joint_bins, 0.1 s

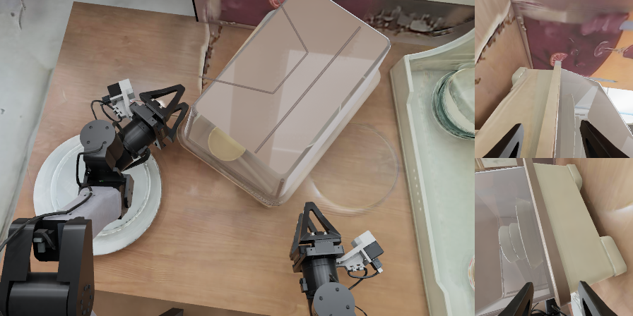R joints 34 65 14 36 20 101, 304 -85 136, 94 24 -25, -27 5 -96, 49. L joints 7 114 49 57 42 -90, 492 182 128, 81 -57 -11, 15 1 99, 60. Camera 193 26 896, 25 4 -97, 14 -99 0

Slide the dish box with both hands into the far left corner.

143 133 131 128 145 128 158 128 134 139 122 136 129 181
